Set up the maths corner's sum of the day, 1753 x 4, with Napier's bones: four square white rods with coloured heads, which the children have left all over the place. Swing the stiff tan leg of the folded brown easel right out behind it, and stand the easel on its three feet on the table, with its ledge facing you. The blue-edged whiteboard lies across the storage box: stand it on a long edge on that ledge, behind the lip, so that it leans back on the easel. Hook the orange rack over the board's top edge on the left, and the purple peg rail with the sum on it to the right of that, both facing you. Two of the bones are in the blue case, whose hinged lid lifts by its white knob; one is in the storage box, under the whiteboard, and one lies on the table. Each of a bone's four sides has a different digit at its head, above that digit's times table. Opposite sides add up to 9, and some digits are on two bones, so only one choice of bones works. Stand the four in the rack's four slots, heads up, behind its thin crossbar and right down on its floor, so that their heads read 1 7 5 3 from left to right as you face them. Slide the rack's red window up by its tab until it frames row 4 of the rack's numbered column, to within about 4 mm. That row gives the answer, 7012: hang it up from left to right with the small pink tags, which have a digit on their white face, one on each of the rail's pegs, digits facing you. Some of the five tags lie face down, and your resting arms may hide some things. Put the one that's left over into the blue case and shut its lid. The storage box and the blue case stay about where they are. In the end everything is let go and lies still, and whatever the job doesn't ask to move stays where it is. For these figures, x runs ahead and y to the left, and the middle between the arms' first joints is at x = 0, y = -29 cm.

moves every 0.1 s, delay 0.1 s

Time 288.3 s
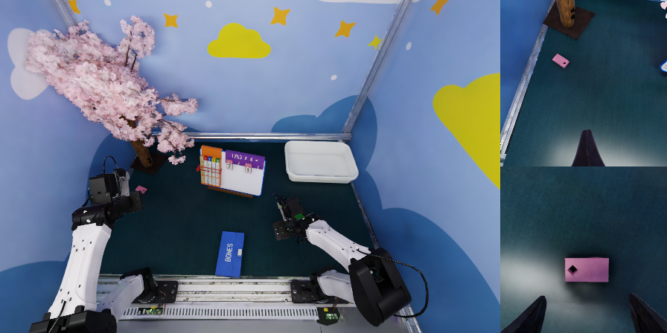C551 R539717343489592537595499530078 L397671353487575565598501518000

R492511520506499503500
R493502516506499503500
R495498512505499502500
R498498507503499501500
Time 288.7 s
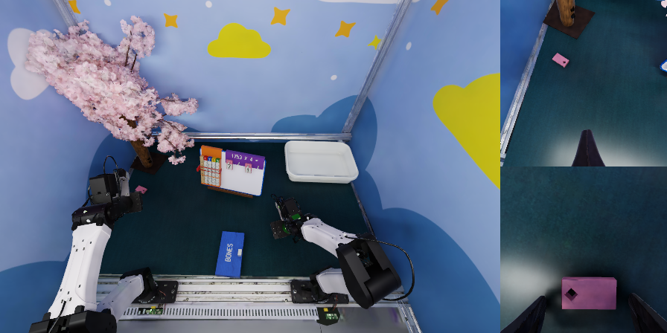C551 R537721347488591539596500529078 L397672353488575565598501518000

R499498504
R499499503
R499499503
R499499502
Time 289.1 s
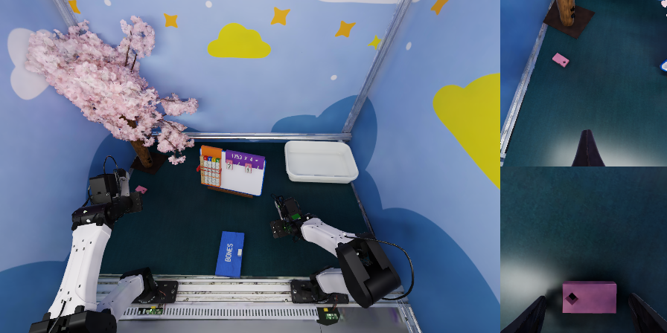C551 R537721348487591540595500530078 L397672353488575565598501518000

hold
hold
hold
hold
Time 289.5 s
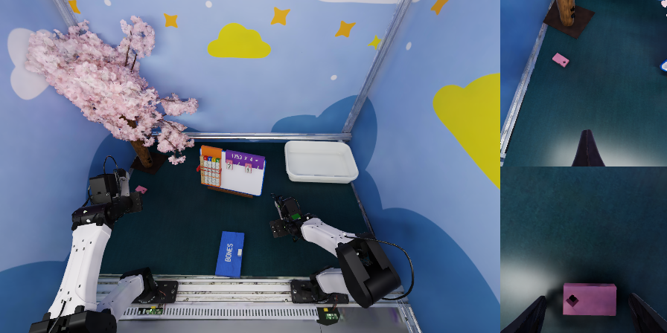C551 R537721348487590541595500530078 L397672353488575565598501518000

R501501500500500501460
R501500500500500501460
R500500500500500500460
R499500500500500500460
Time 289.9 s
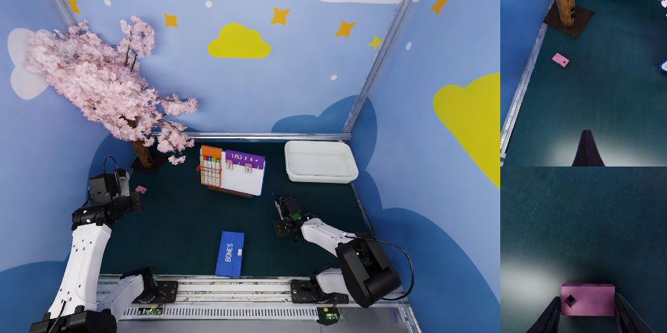C551 R537721349487590541595500530050 L397672353488575565598501518000

R499500500500500500460
R499500500500500500460
R499493500
R499487500
R500476500
